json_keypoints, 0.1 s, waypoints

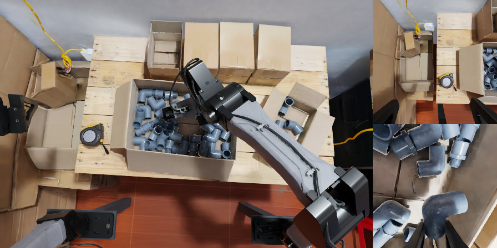R 362 -39 85, 32 12 -94, 90 27 34, 26. L 280 352 301, 50 0 -86, 0 -100 0, 92. Camera 154 -2 753, 21 0 -98, 3 -100 0
{"right": {"points": [323.7, -53.9, 197.4, 341.4, -45.4, 76.8, 382.4, -33.0, 92.3]}, "left": {"points": [219.4, 351.4, 405.1, 279.5, 295.5, 301.2, 279.9, 407.5, 301.5]}}

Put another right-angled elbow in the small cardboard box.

{"right": {"points": [312.0, -98.5, 261.8, 329.1, -93.2, 141.6, 364.5, -82.5, 153.4]}, "left": {"points": [219.2, 351.4, 405.2, 279.4, 295.5, 301.3, 279.8, 407.5, 301.7]}}
